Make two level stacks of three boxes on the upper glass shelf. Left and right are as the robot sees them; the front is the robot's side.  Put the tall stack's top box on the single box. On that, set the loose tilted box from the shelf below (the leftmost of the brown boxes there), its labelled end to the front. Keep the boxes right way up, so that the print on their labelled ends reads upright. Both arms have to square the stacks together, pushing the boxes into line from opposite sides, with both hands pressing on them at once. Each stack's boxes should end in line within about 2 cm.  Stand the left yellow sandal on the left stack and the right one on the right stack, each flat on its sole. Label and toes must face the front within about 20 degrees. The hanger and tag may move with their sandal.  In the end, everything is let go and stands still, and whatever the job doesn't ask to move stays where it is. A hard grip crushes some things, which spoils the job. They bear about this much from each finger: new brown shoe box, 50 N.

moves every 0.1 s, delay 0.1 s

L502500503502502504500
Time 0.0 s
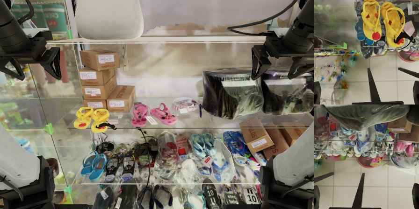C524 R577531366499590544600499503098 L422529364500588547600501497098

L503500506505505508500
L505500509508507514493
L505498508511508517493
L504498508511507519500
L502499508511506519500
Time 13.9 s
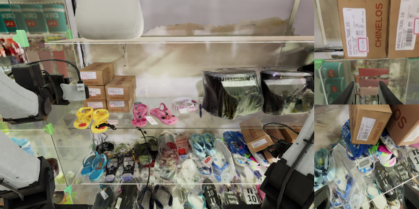C524 R611609380494552585577557471077 L419544405507499600496600501025

R502520530513499514500 L492502498499495498500
R502517534512498513500 L494503498499496498500
R499511525508498513500 L495503498499496499500
R499507522505498512500 L495503498499497499500
R501502523505498508500 L496502498
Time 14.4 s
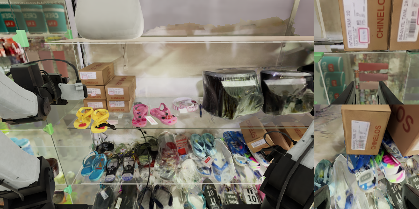C524 R614618389490539592571568479077 L417544404503499600497600501025

R502502525505498506500 L498501499
R501503520504498505500
R501502516502499505500
R502501514501499503500
R503500514
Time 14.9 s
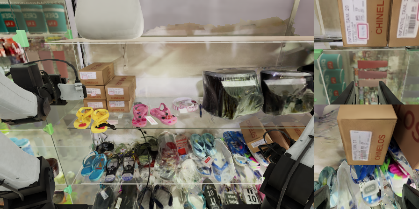C524 R614619396487534593568572484077 L417545404501499600497600501025

R504500514
R504501513
R504501513
R504501511
R503501508
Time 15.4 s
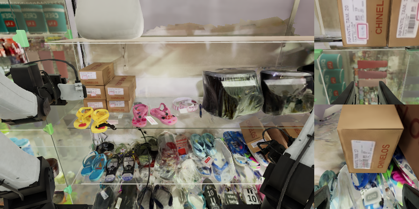C524 R615618400486533593568572485077 L417545404501499600498600501025

R502502506
R502501505
R502501505
R502501505
R501502504
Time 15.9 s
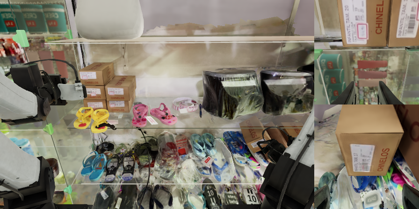C524 R616618401486533593568572485077 L417545404501499600498600501025

R500502502
hold
hold
hold
R502501509501500501500
R505502517503500502500
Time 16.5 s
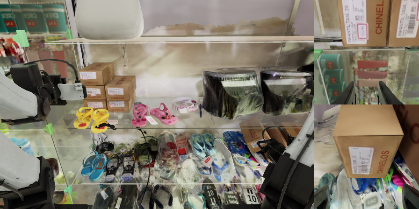C524 R616619402486533593567573485077 L417545404501499600498600501025

R505501520502500502500
R505498517
R505496514
R505497512
R505497511
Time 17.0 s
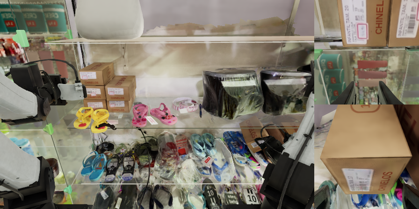C524 R617620409484531594566574486077 L417545404501499600498600501025

R505497511
R505497508
R507497508
R508497509
R509497509501502498500
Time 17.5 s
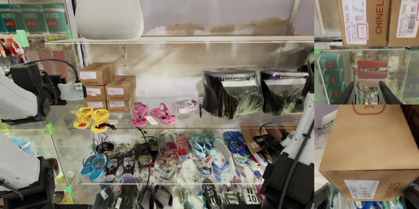C524 R616619412482531593565575488076 L417545404501499600498600501025

R510497509501503498500
R511498507501503497500
R511498506501503497500
R511498506501503497493
R511498506501503496493
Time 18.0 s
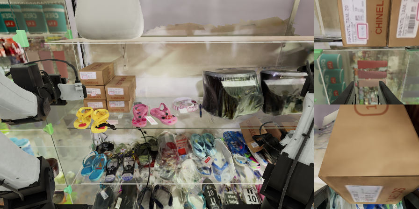C524 R616619413481530593564576488074 L417545404501499600498600501025

R510498505501503496500
R509497504501503496500
R509497504500503497500
R509497504500503497500
R509497503501503497500
R508497503501503497500
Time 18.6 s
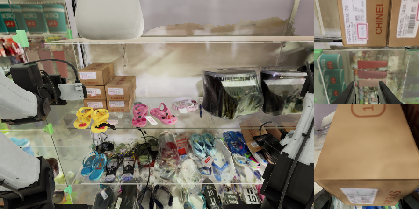C524 R617619413481531593564576488069 L417545404501499600498600501025

R508497502501503497485
R507497501501503497485
R505497500501502498492
R503497499500501498494
R503497499501501498494
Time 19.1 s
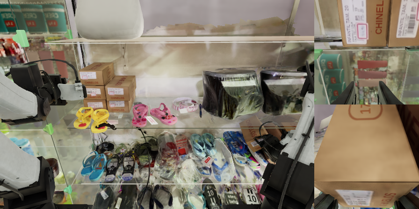C524 R618619414483531594564575487060 L417545404501499600498600501025

R503497499501501498494
R503497499501501498504
R503497499
R503497499
R502498500
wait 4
R496500486
R492500473499500500500
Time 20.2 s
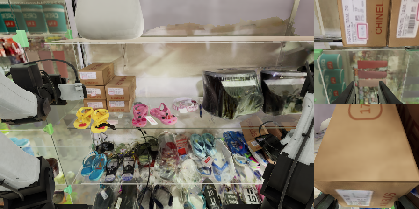C524 R618619414485530594566574487060 L417545404501499600498600501025

R487502461
R486502457498498502500
R489499456497499502500
R489496455496500501500
R491489456493502502500
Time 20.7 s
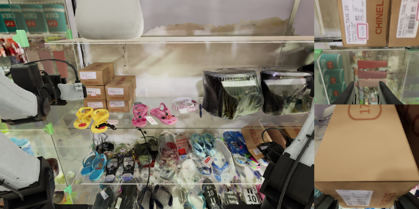C524 R614620400485533593566574485059 L417545404501499600498600501025

R493484458490503502500
R496475459487505501500
R500469459484507500500
R502467456482509498500
R504469453480510496500
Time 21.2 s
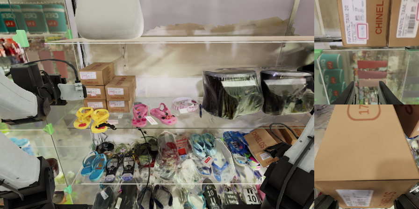C524 R610611383485549586559574468059 L417545404501499600498600501025

R501470451479510495500
R499471450477510495500
R496464455479508495500
R497454462482506494500
R497443469484505493500
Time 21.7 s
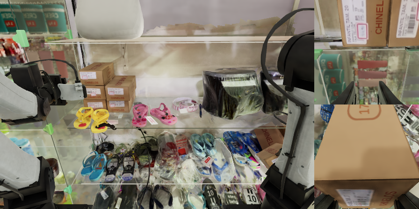C524 R605600360494577563549558435060 L417545404501499600498600501025

R493438472485505494500
R486435481489505496500
R482434488492505497500
R476434497496505499500
R471434503498505501500
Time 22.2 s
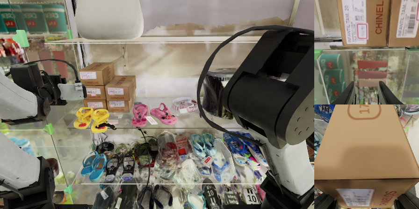C524 R597576348500590543548538421060 L417545404501499600498600501025

R463439507502504503500
R457444509504505505500
R450450509507504509500
R447452509508505512500
R444452506510505514500
